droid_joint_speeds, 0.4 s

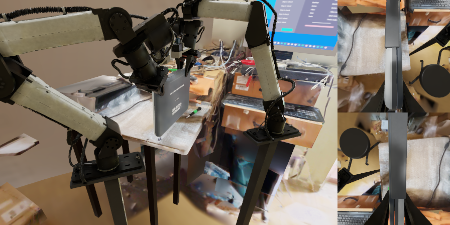R joints 43 115 119 -95 -23 -92, 221 -10 213, -28 28 -92, 70 71 0, 25. L joints -85 47 54 -68 -22 -35, 80 129 204, 41 -42 -81, -70 -71 1, 25. Camera -446 256 421, 84 -26 -48, -30 -96 0

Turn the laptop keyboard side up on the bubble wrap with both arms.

[-0.03, -0.03, -0.24, 0.17, 0.03, -0.02, 0.79, 0.05, -0.05, -0.22, 0.11, 0.03, 0.05, 0.79]
